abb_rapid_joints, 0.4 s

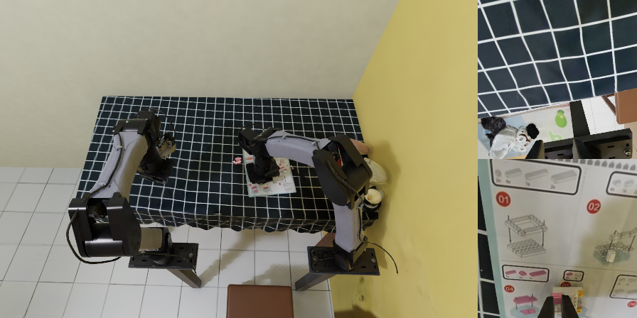R joints 44 114 79 -54 1 29, 261 -30 22, 0 -1 -100, 25 -97 1, 7. L joints 3 74 63 -78 1 18, 201 293 137, -1 0 -100, -25 -97 0, 25. Camera -174 30 879, 52 2 -85, 3 -100 -1
T_ROB_R: MoveAbsJ [43.6,114.0,78.9,-54.4,0.9,29.0], vmax, fine, tool0;
T_ROB_R: g_MoveTo 7.4;
T_ROB_L: MoveAbsJ [2.6,74.4,62.8,-78.1,0.6,17.6], vmax, fine, tool0;
T_ROB_L: g_MoveTo 25.4;

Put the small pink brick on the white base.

T_ROB_R: MoveAbsJ [43.7,111.8,83.9,-61.0,0.9,28.8], vmax, fine, tool0;
T_ROB_R: g_MoveTo 11.8;
T_ROB_L: g_MoveTo 26.2;
